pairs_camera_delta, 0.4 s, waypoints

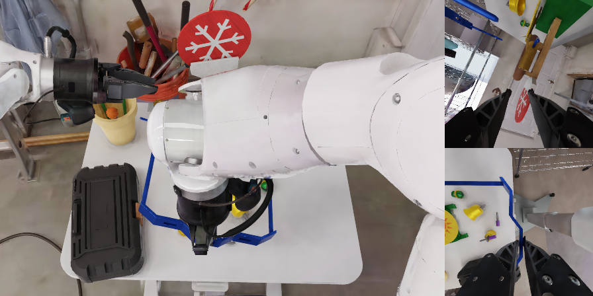R -24 151 688, 2 66 75, -4 75 -66, 6. L -129 -119 743, 95 -1 31, -27 -50 82, 36. Camera 868, 3 -56 -83

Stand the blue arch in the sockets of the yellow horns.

R: position x=-1 y=-42 z=-49 rotation rx=-2.6 ry=-6.6 rz=+12.0 grip=-6 | L: position x=-18 y=+35 z=+2 rotation rx=-15.1 ry=+2.3 rz=-6.8 grip=+11
